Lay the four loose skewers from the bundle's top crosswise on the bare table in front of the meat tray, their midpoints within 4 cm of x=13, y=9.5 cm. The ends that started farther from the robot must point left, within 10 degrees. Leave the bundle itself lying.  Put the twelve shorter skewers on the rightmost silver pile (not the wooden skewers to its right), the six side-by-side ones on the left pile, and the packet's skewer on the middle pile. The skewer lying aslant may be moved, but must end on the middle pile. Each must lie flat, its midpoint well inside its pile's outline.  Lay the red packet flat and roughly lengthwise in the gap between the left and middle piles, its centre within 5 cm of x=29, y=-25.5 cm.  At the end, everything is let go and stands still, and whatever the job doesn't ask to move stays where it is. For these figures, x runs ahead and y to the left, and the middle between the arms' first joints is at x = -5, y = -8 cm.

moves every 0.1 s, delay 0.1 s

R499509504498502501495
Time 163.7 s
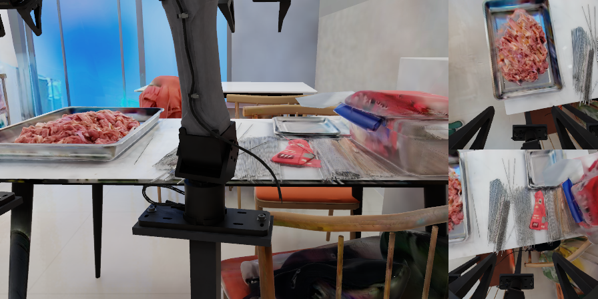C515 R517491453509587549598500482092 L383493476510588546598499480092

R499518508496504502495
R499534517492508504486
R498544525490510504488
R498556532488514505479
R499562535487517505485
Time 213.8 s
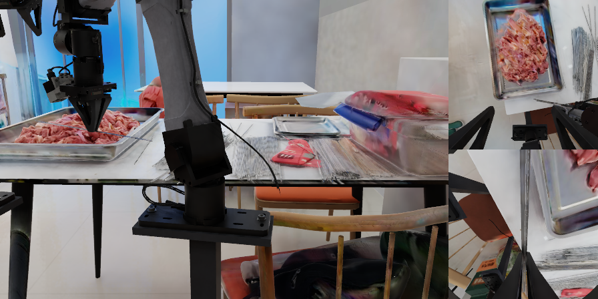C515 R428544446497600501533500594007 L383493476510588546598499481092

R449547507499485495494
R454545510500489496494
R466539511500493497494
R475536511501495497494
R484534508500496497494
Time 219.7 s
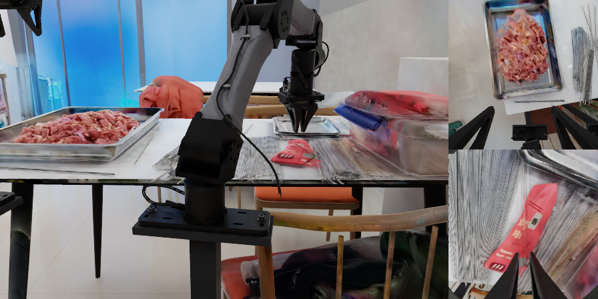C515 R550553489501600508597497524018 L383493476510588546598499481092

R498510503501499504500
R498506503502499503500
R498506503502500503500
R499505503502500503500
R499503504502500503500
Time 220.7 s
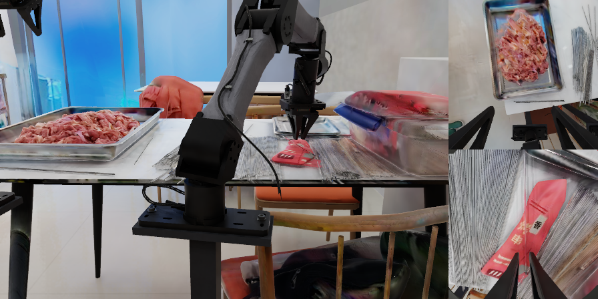C515 R549558490496600508597502525018 L383493476510588546598499481092

R502497502
R502497502
R502497502
R502498501
R501498500
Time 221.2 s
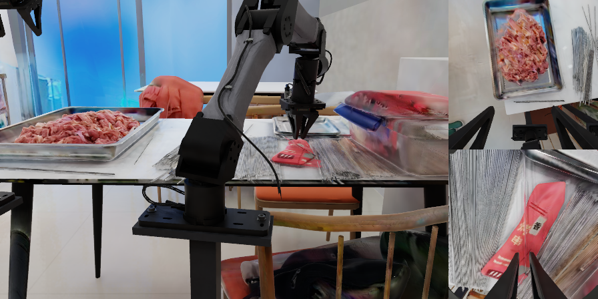C515 R550557490496600508597501525018 L383493476510588546598499481092

R501500500
R501500499
R501504500
R501509501500499500500
R501513501
R500517500
R499518498
R497520496
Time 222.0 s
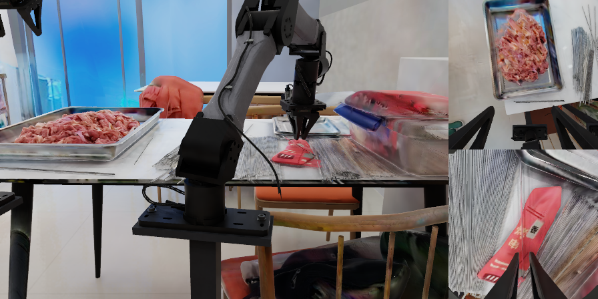C515 R551558492498599510597500525018 L383493476510588546598499481092

R497517495
R497513495
R497510495
R497509494
R496509493497500501500
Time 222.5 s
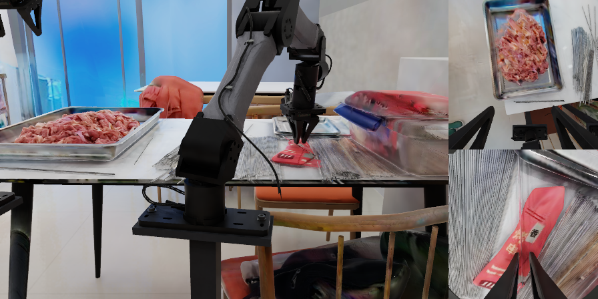C515 R551561492498599511597499526018 L383493476510588546598499481092

R496509493497500501500
R497507494
R498504496
R498503496
R498502496
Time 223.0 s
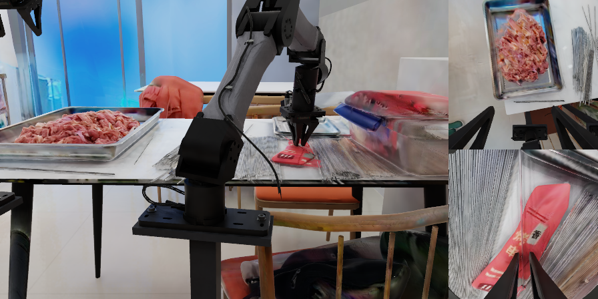C515 R550562492497599510597500526018 L383493476510588546598499481092

R499502496
R498502496498500501482
R498503496498500501482
R500503497
R500502497
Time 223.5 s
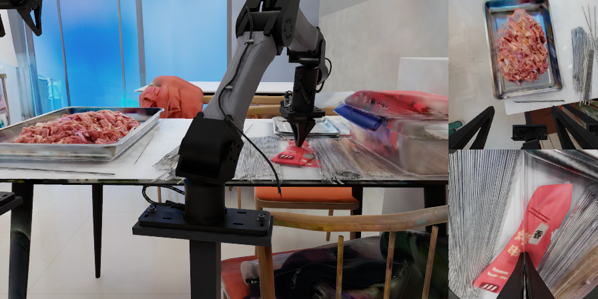C515 R550563492496599510597501526002 L383493476510588546598499481092

R500502497
R500503497
R500500500500500500499
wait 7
R500494501
R500487502
R495481508
R490476513
R488476515
R484478514
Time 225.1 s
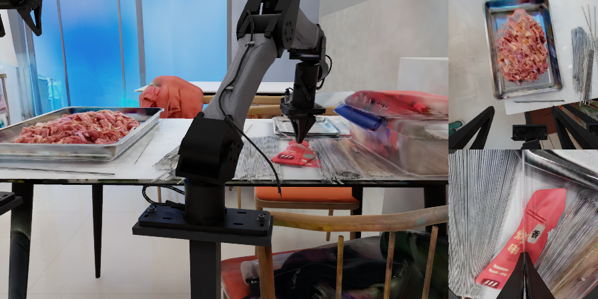C515 R550559494496599510596501527002 L383493476510588546598499481092

R487485509
R493489504
R498491501500503500499
R500490502501503499499
R500490503501503499499
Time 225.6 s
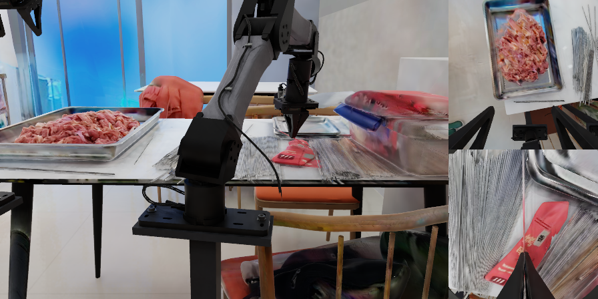C515 R546558495496600509596502528002 L383493476510588546598499481092

R500490503501503499499
R501491503
R500494503
R499497501
R499498501
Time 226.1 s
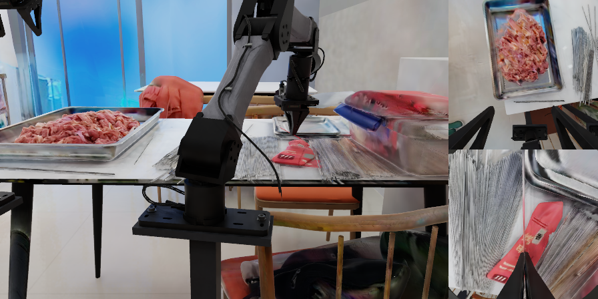C515 R546556496496599510597501525002 L383493476510588546598499481092

hold
hold
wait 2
R492500494500503500499
R484502488500507500499
R468503476500513500499
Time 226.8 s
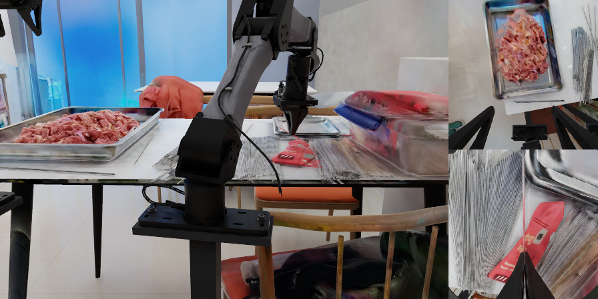C515 R545557495496600507597502524002 L383493476510588546598499481092

R460494472504518498499
R457486475508522495499
R459485478510525494499
R470495487509522494499
R480505491508519496499
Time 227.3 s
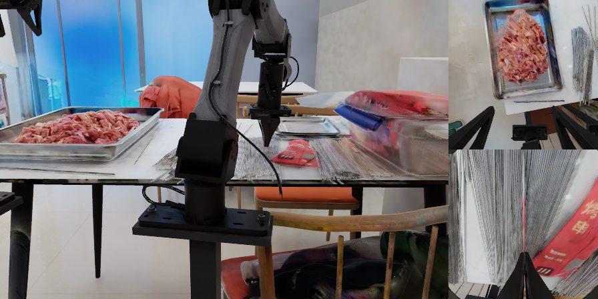C515 R523560477496600502600504502002 L383493476510588546598499481092

R494511499507514496499
R502512503507509497499
R505504507507505497499
R505501505506504497499
R505499504505503497514
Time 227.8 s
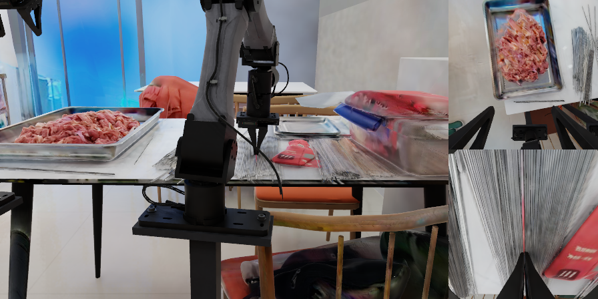C515 R521564476497600504600503492002 L383493476510588546598499481092

R505499504505502497514
R505499504505501497511
R507500503505501497500
R506500503504501497500
R505500503504501497500
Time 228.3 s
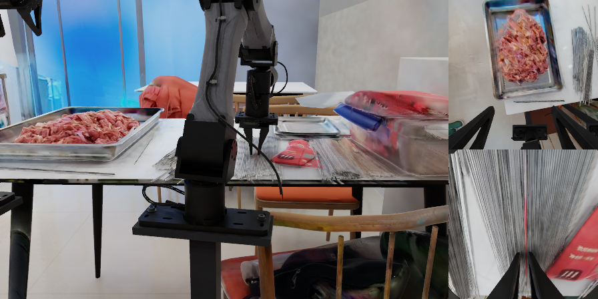C515 R520564477498600506600503491015 L383493476510588546598499481092

R505500504503500497500
R505500503502500498500
R505500503
R505500503
R505500503
R504500503
R504500503
R504500503
R504491503
R504483503
R510472505503501498509
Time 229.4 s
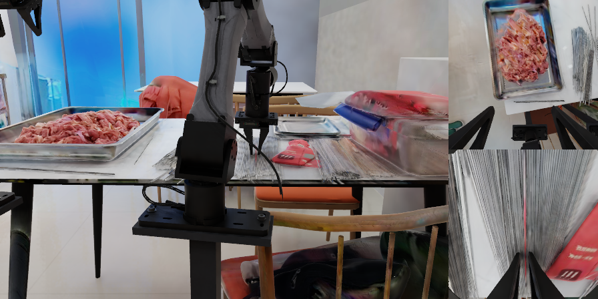C515 R520564477499600507600502491015 L383493476510588546598499481092

R515460508505502499509
R533461514510505499534
R547469515513507499530
R554479516514508499540
R555485521516506499529
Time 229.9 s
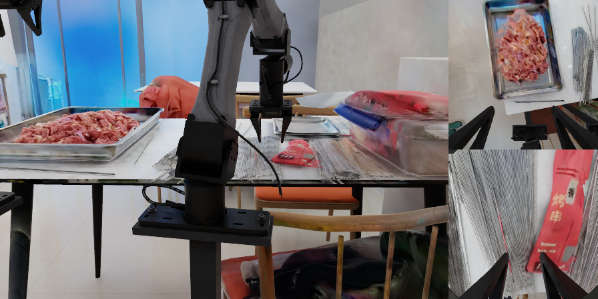C515 R533557480505599515598498481059 L383493476510588546598499481092

R542494526516503499527
R530506526513500500513
R513517520508497502506
R503520515505496503500
R497514511504495504500
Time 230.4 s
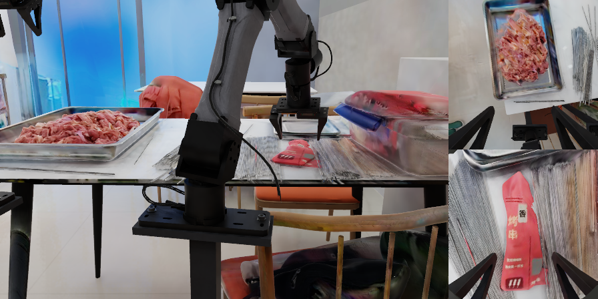C515 R549556485512595528596496472091 L383493476510588546598499481092

R495511507503495504500
R494509504501495504500
R493510502500496505500
R493509501500496505500
R493510501500496505500
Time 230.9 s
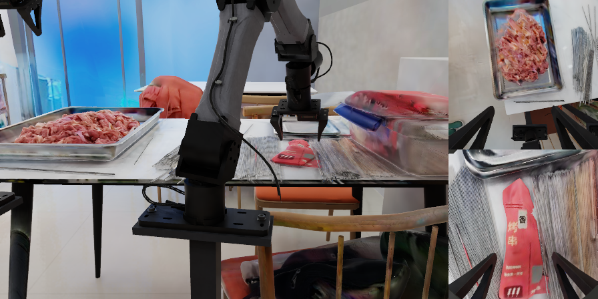C515 R550557487512594531596496473091 L383493476510588546598499481092

R494508501500496504500
R496506500500498503500
R498502500
hold
hold
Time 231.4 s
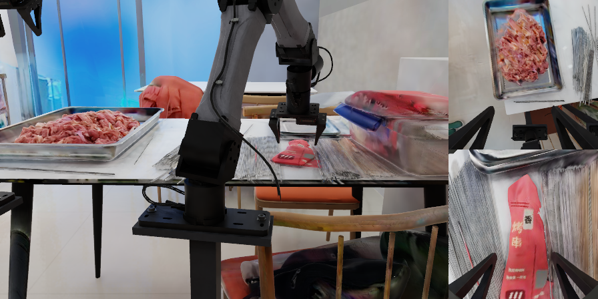C515 R548559488508595532597500476091 L383493476510588546598499481092

hold
hold
R502500489496499499487
R503499477492498498487
R505498456484497496467
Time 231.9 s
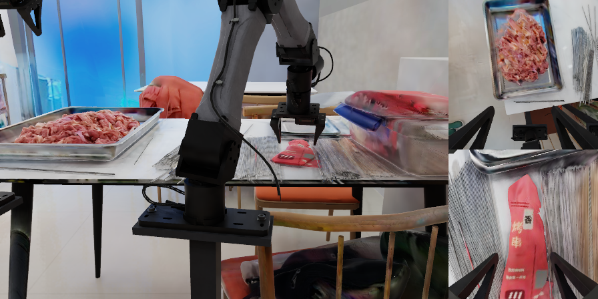C515 R548560487507595531597500476083 L383493476510588546598499481092

R506496437478496494473
R507491425474494491460
R508487415470493490471
R508489422475494491478
R507489433481495492491
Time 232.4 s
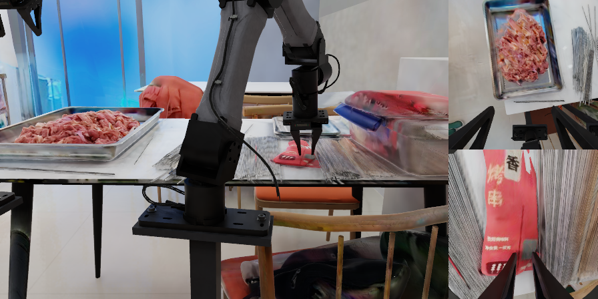C515 R551562464511599507598490484021 L383493476510588546598499481092

R505491447488496494500
R505490459493497495500
R504489475496498495500
R504487487498498495500
R504486496499499495500
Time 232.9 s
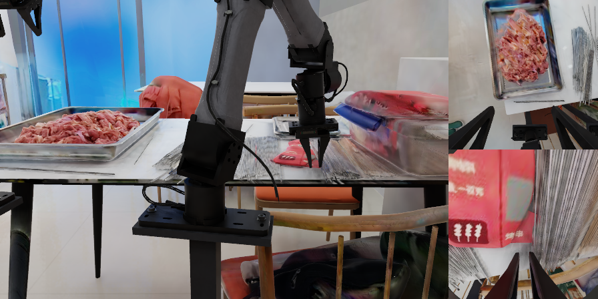C515 R552564450511599497598488487018 L383493476510588546598499481092

R504485496499499495500
R504485497500500495500
R504485497500500495500
R503487497500500496500
R501492497
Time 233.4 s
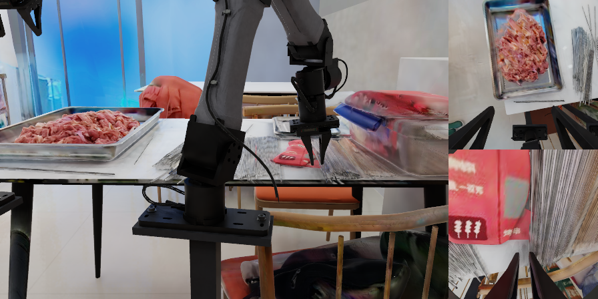C515 R553561450515599498598485488018 L383493476510588546598499481092

R499498497
R498501497
R498501498
R498501498
R498501499
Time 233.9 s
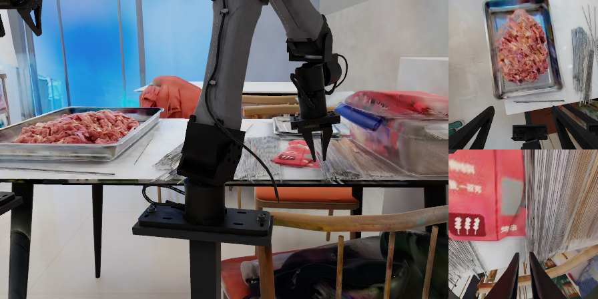C515 R553560449516599497598483488018 L383493476510588546598499481092

hold
hold
hold
hold
R503502501500498500500
R505503501500496500500
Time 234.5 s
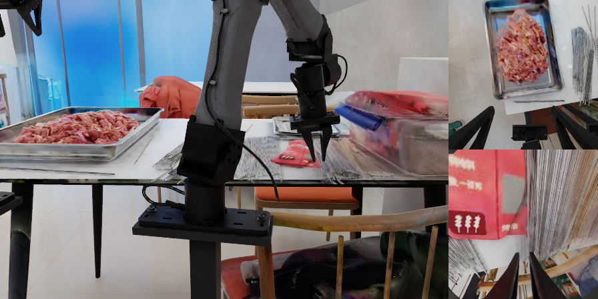C515 R553560449516599497598484488018 L383493476510588546598499481092

R505506501500496500500
R506509501
R506512501
R506515502
R505518502
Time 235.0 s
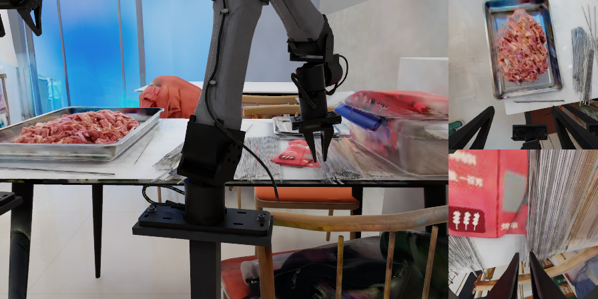C515 R554560449516599497598483492018 L383493476510588546598499481092

R504521501
R503519501
R503515501
R503512501
R503512501
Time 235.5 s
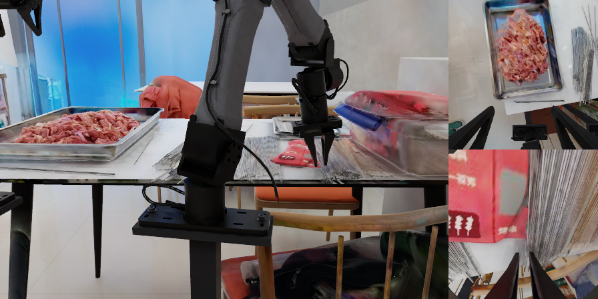C515 R554562449516599497598484492018 L383493476510588546598499481092

R503512500
R502510500
R501506501
R500502502
R500502502
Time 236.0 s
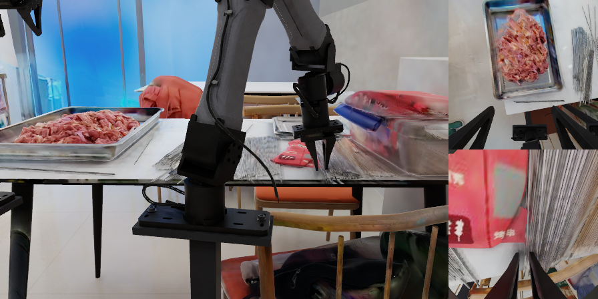C515 R555565448516599496598484492018 L383493476510588546598499481092

R500502502501500500483
R500500502501500500483
hold
hold
hold
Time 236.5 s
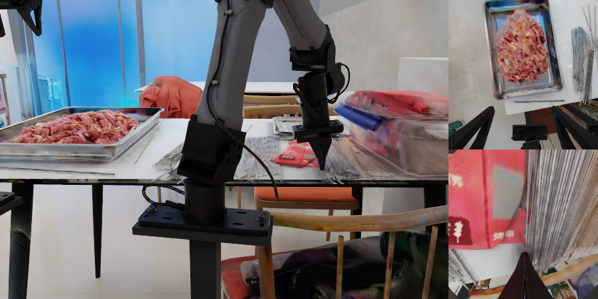C515 R555565449517599497598483492000 L383493476510588546598499481092

R499502500
R500500500
hold
hold
hold
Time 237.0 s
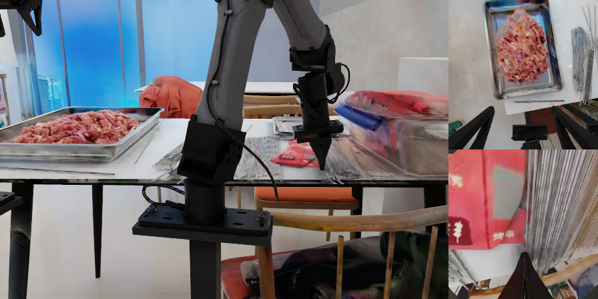C515 R555565449517599497598483492000 L383493476510588546598499481092

hold
hold
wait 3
R500497501500500500515
R500493501500500500515
R500493501500501502513
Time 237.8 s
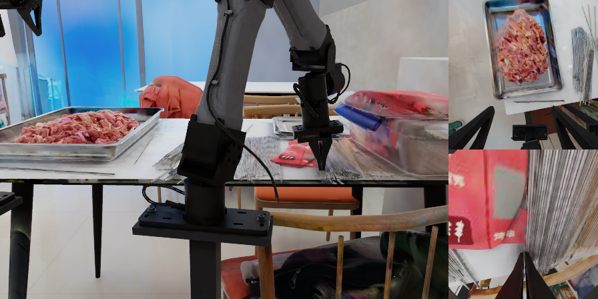C515 R554565449515599497599485492009 L383493476510588546598499481092

R504493501500502502500
R504493501501502504500
R503495501501502505500
R498496501500502507506
R496497502500501508506
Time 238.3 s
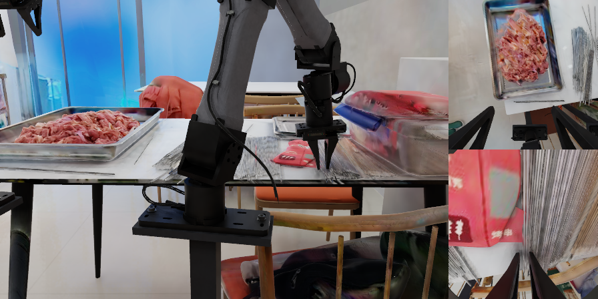C515 R555564449511599498599488490018 L383493476510588546598499481092

R497499501500501506500
R498502501500501504500
R499504501
R499506501
R499506501
